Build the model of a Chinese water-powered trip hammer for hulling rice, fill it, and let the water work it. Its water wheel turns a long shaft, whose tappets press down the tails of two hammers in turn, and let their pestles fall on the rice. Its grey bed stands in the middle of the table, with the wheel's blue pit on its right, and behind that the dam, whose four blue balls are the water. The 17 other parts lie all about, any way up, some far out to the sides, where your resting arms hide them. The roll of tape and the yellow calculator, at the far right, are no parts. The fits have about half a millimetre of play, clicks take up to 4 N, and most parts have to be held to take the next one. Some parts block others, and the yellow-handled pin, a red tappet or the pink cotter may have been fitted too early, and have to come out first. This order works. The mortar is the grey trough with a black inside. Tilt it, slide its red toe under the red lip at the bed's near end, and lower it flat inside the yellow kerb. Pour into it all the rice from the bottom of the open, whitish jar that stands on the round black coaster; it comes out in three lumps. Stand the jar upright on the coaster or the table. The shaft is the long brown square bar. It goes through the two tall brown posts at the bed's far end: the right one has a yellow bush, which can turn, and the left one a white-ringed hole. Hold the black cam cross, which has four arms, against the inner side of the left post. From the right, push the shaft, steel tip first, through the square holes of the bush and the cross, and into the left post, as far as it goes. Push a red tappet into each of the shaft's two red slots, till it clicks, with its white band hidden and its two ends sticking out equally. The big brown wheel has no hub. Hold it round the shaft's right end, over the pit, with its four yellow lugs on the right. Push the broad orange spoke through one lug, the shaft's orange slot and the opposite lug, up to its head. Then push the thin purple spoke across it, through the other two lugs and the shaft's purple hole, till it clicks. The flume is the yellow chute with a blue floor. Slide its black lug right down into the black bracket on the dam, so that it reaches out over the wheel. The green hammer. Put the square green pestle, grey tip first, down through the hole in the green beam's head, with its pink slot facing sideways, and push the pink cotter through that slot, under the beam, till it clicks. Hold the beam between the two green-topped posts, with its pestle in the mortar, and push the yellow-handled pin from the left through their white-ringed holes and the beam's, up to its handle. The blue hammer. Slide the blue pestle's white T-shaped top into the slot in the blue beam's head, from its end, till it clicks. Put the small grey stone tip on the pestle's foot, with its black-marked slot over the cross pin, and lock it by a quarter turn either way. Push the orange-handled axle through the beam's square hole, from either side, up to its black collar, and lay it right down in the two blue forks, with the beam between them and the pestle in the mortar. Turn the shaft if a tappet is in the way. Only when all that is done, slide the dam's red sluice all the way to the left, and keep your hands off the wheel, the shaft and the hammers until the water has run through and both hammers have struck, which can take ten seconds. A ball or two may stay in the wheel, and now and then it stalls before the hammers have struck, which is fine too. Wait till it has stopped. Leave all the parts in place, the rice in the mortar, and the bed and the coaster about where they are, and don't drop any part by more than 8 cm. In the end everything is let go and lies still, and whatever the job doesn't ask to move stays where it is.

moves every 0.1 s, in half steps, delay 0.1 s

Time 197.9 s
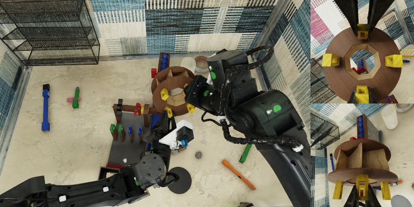C561 R522622328465570562582555484016 L509640320521496598583554485017

R501496498500500500484
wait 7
L500498500500500500517
L500498500500500500517
L500500500500500500515
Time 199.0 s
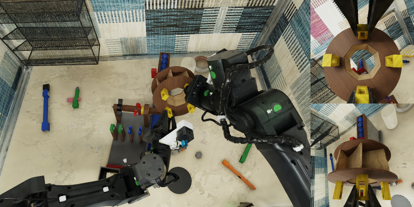C561 R523622328465571562582554484017 L509640320521495598583554485025

R497494503
R496492505
R496492505
R496492505 L496502492
R496492505 L494500483500498500500
R496492505 L490502469
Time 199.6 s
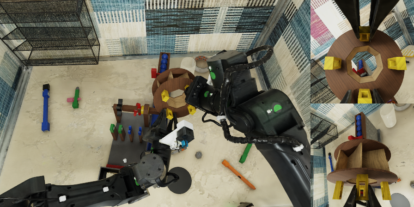C561 R523623328466571561583554484017 L509639320522495598583554485033

R499494504 L486504463
R499496502 L482504463498494499500
L483504477498492499500
L484504481498494499500
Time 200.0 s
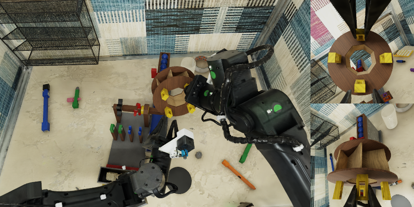C561 R522622328465570562582555484017 L509639314523495597583554483033

L487508484
L487510482
L490508481499498502500
L490508481
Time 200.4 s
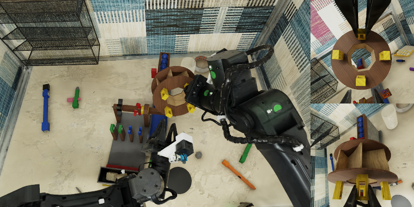C561 R522622328465570562582555484017 L508639311522495597583554484033

L491506484
L492506488
L491506495
L491506497
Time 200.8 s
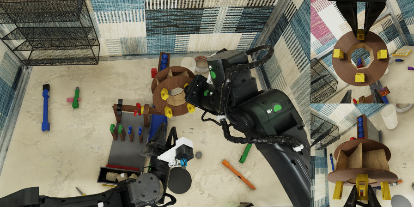C561 R522622328465570562582555484017 L508639309523495597583554484033

L492506499
L492506499
L492506499
L494506498
